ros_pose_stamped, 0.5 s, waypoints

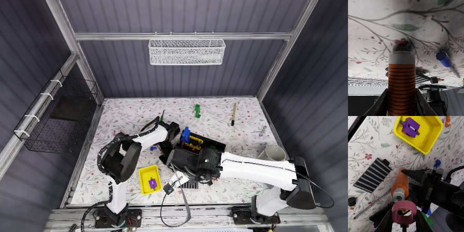R 151 22 179, 37 24 -90, 64 64 43, 34. L 204 45 63, -43 -33 -84, 54 -84 6, 37. Camera -123 62 872, 63 -1 -78, -2 -100 0
right_pose: {position: {x: 0.1508, y: 0.0222, z: 0.1789}, orientation: {x: 0.382, y: 0.897, z: 0.185, w: 0.125}}
right_gripper: {position: 0.0342}
left_pose: {position: {x: 0.2042, y: 0.0455, z: 0.0631}, orientation: {x: 0.923, y: 0.262, z: -0.262, w: 0.104}}
left_gripper: {position: 0.0366}

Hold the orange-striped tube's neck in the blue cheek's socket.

right_pose: {position: {x: 0.1491, y: 0.0177, z: 0.1620}, orientation: {x: 0.380, y: 0.899, z: 0.173, w: 0.129}}
right_gripper: {position: 0.0000}
left_pose: {position: {x: 0.1971, y: 0.0466, z: 0.0622}, orientation: {x: 0.918, y: 0.266, z: -0.279, w: 0.096}}
left_gripper: {position: 0.0000}
